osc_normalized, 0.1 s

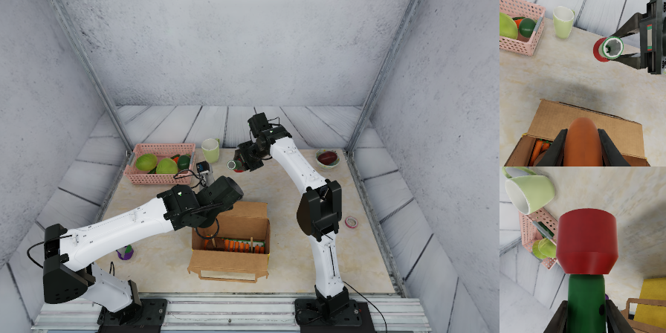R 446 -15 223, 24 58 -78, -71 -44 -55, 35. L 269 39 276, 76 -5 -65, 15 -96 24, 29. Camera -145 -56 875, 66 0 -75, 0 -100 1

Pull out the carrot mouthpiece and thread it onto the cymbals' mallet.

[0.000, 0.000, 0.000, 0.000, 0.000, 0.000, 0.37, -0.070, 0.013, -0.044, 0.033, 0.065, -0.041, 0.48]
